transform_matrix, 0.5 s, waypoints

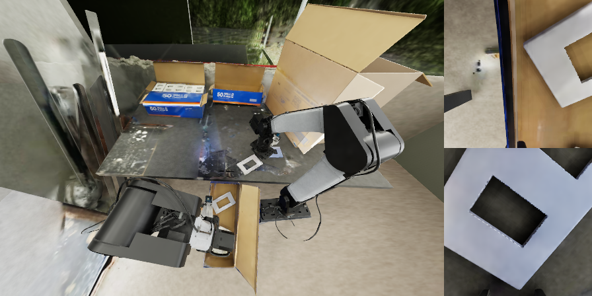R 254 -250 14, 8 -16 -98, -86 -51 1, 32. L 5 34 -124, 43 -1 -90, -13 -99 -4, 4. Camera -86 -3 559, 59 -8 -80, -8 -100 4
right matrix: 0.500 -0.862 0.078 0.254 -0.848 -0.506 -0.157 -0.250 0.175 0.012 -0.985 0.014; gripper: 0.032
left matrix: 0.895 -0.126 0.428 0.005 -0.132 -0.991 -0.014 0.034 0.426 -0.044 -0.904 -0.124; gripper: 0.004

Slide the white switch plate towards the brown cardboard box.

right matrix: 0.362 -0.929 0.074 0.227 -0.915 -0.370 -0.163 -0.210 0.179 -0.009 -0.984 0.018
left matrix: 0.893 -0.136 0.430 0.006 -0.127 -0.991 -0.050 0.038 0.433 -0.009 -0.901 -0.123; gripper: 0.000
